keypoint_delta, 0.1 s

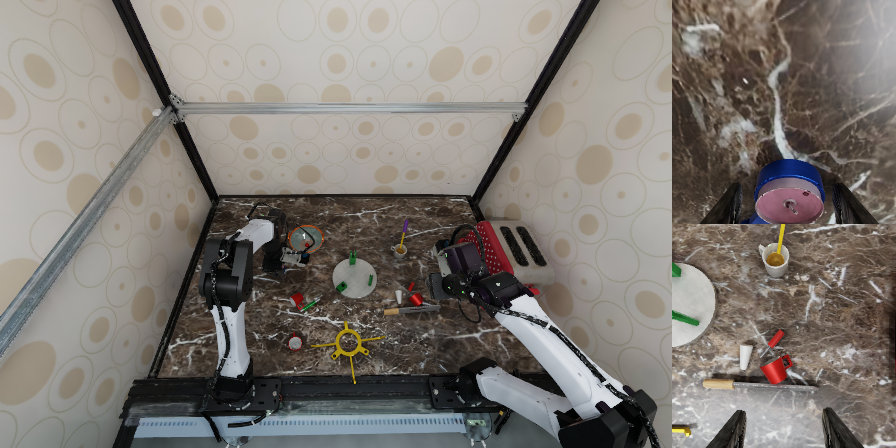R 295 709 370, -8 85 53, 99 0 14, 52. L -195 867 505, 0 100 1, -5 1 -100, 59. Camera 885, 1 77 63, 100 -1 0

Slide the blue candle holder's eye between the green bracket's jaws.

R500500500505500500496500499 L500500500501500523499500477
